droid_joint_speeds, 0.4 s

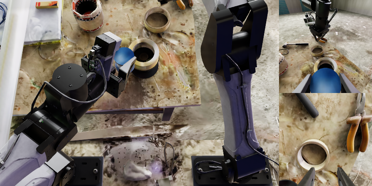R joints 18 140 135 -71 1 -2, 506 -70 89, 22 6 -97, 33 -94 2, 39. L joints -35 44 21 7 0 -1, 258 54 195, 79 -55 -28, -57 -82 0, 50. Camera -13 0 711, 32 3 -95, 0 -100 -3

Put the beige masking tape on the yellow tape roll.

[0.00, -0.02, -0.08, 0.06, 0.00, 0.00, 0.57, -0.01, 0.00, 0.00, 0.02, 0.00, -0.01, 0.90]
